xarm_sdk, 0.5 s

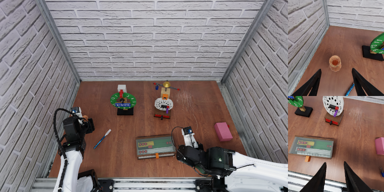R 156 -143 172, 66 14 -74, 24 -97 2, 42. L 296 385 160, 82 21 -54, 25 -97 0, 72. Camera -108 50 896, 62 0 -79, 0 -100 0
right.set_servo_cartesian([156.2, -143.4, 171.8, 178.4, -42.2, 14.7])
right.set_gripper_position(379)
left.set_servo_cartesian([296.2, 385.0, 159.5, 179.6, -57.4, 14.9])
left.set_gripper_position(652)

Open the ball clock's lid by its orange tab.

right.set_servo_cartesian([117.2, -83.3, 152.6, 179.0, -41.7, 7.4])
right.set_gripper_position(302)
left.set_servo_cartesian([278.1, 344.8, 200.5, 179.8, -51.9, -1.0])
left.set_gripper_position(654)
